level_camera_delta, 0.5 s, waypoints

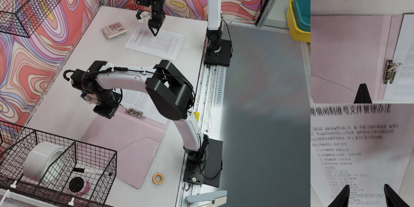R 5 759 916, -1 100 0, 34 0 94, 53. L -173 714 376, 2 100 0, 41 0 91, 0. Camera 810, 0 86 51, 100 0 0

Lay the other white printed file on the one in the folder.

R505534499499500496501 L500500500500500500500
